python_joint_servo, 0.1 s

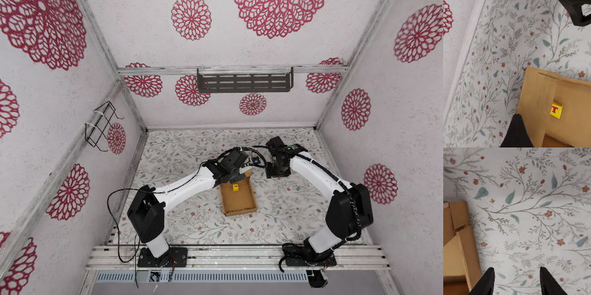R joints 22 93 76 -61 4 18, 321 -188 133, 24 1 -97, 6 -100 1, 48. L joints -49 99 81 -32 -13 31, 328 -23 184, 59 -33 -74, -80 -34 -49, 0. Camera -126 41 891, 63 1 -78, -1 -100 -2
right.servo_j([0.379, 1.631, 1.330, -1.061, 0.065, 0.311])
right.gripper.move(0.048)
left.servo_j([-0.853, 1.722, 1.410, -0.552, -0.232, 0.535])
left.gripper.move(0.000)

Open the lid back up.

right.gripper.move(0.050)
left.servo_j([-0.877, 1.738, 1.463, -0.710, -0.214, 0.482])
